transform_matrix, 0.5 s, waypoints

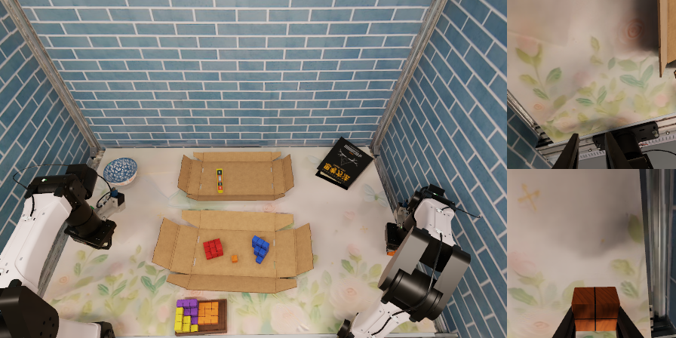R 250 -486 76, 2 -1 -100, -25 -97 1, 34. L 232 326 169, 0 1 -100, -34 -94 -1, 25. Camera -119 -62 895, 64 -1 -77, -1 -100 0
right matrix: 0.968 -0.251 0.020 0.250 -0.251 -0.968 -0.013 -0.486 0.023 0.007 -1.000 0.076; gripper: 0.034
left matrix: 0.941 -0.337 -0.002 0.232 -0.337 -0.941 0.006 0.326 -0.004 -0.005 -1.000 0.169; gripper: 0.025

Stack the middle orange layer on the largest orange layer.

right matrix: 0.990 0.137 -0.034 0.202 0.137 -0.991 -0.005 -0.365 -0.035 0.000 -0.999 0.116; gripper: 0.029
left matrix: 0.941 -0.339 -0.002 0.231 -0.339 -0.941 0.007 0.326 -0.004 -0.006 -1.000 0.170
